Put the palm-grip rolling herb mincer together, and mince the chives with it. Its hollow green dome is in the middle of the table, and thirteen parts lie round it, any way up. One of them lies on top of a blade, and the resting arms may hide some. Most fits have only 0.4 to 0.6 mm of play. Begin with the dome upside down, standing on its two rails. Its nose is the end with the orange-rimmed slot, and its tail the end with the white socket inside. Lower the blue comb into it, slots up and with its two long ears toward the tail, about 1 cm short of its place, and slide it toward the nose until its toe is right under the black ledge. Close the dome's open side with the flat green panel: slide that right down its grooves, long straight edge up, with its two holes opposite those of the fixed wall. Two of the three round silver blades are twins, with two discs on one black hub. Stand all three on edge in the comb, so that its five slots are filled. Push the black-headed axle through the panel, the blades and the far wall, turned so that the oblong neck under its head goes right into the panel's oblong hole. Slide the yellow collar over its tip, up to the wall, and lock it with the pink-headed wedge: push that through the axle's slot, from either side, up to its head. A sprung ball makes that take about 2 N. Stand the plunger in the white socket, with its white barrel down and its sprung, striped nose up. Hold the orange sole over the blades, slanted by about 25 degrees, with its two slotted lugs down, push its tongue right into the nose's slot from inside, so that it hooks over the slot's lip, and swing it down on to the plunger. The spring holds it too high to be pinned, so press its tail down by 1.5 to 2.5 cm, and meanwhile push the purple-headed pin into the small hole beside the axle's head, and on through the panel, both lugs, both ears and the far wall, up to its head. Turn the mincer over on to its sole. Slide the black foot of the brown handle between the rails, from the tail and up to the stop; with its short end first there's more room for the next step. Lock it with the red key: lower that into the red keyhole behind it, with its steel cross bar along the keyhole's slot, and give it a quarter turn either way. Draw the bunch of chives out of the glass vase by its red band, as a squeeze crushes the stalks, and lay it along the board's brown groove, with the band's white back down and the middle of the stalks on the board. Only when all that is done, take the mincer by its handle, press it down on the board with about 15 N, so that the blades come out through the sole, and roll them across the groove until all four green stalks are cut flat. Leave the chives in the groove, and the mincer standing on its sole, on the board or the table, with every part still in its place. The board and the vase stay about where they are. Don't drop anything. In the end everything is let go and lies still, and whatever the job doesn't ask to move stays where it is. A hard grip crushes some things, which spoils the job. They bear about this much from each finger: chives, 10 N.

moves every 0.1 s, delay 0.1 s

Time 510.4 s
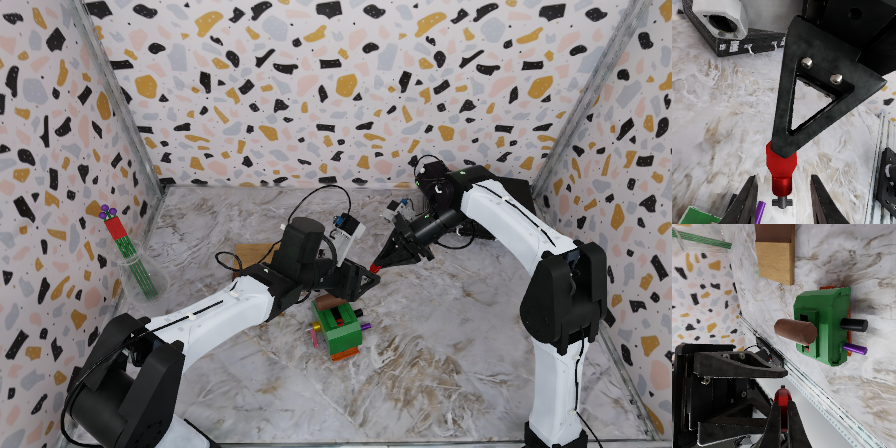C548 R526663368424561477563578501005 L523666363582545536555457429039

R496499496505496498496 L489496496
R492499493510493495496 L479491493500500500500
R485499487520486491496 L469485487
R481498484529480488496 L461482485
R480496485537476486496 L452491480502502504500
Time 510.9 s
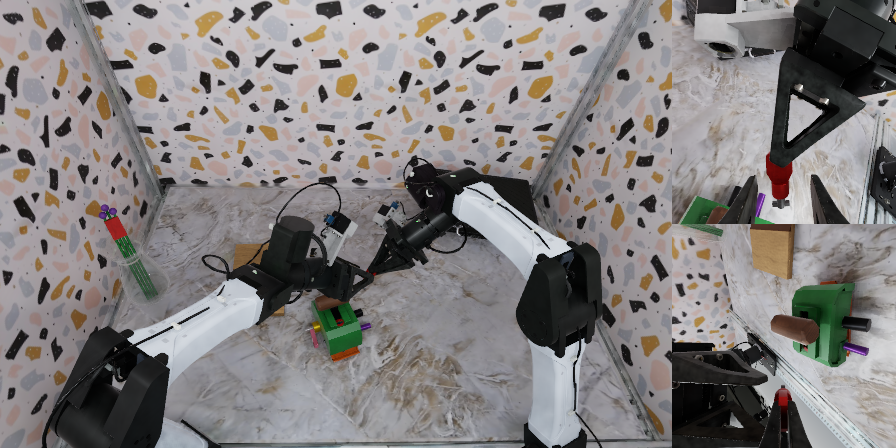C548 R522666364430567474566574511005 L518661361582543537555456429039

R481493489543474487496 L445504476503505506500
R483498494546474487495 L439524471508509508500
R484504499547474488495 L439536469512513509500
R485515501545475488495 L445542463517516508500
